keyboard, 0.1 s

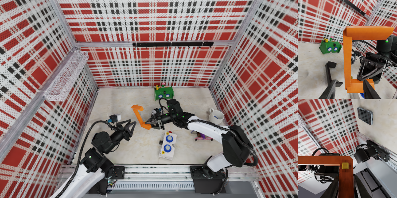R -8 655 339, -95 26 -20, 31 90 -32, 21. L -99 605 326, 61 5 79, 73 -44 -53, 45. Camera 885, 0 77 63, 100 0 0

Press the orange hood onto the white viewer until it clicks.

R> x13 L> d1 r1 w2 x1
